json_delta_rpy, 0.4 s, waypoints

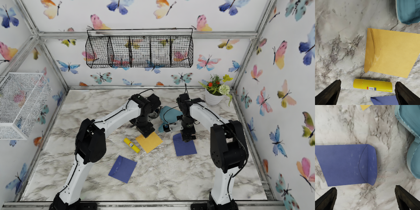R 352 -198 71, 7 1 -100, 99 15 7, 87. L 363 26 80, 12 9 -99, -71 -69 -15, 80. Camera -126 -58 876, 64 0 -77, 0 -100 0

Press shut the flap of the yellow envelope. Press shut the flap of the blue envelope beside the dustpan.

{"right": {"position": {"x": -0.3, "y": -0.1, "z": -0.1}, "grip": 0.94}, "left": {"position": {"x": 15.8, "y": -5.3, "z": -3.8}, "rotation": {"roll": 2.1, "pitch": -0.9, "yaw": -3.6}}}
